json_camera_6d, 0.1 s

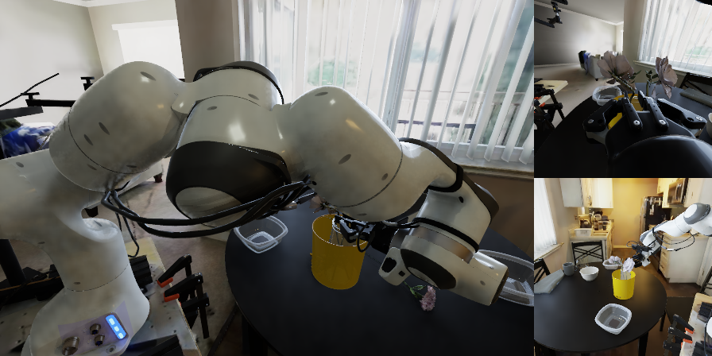R 209 109 711, -52 -21 83, 85 -25 47, 28. Camera 608, 0 -91 -40
{"arm": {"position": [0.209, 0.109, 0.711], "rotation": [-0.106, -0.946, -0.306, 0.850, -0.246, 0.466], "gripper": 0.028}}

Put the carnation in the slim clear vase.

{"arm": {"position": [0.236, 0.114, 0.671], "rotation": [-0.112, -0.948, -0.298, 0.850, -0.246, 0.466], "gripper": 0.040}}
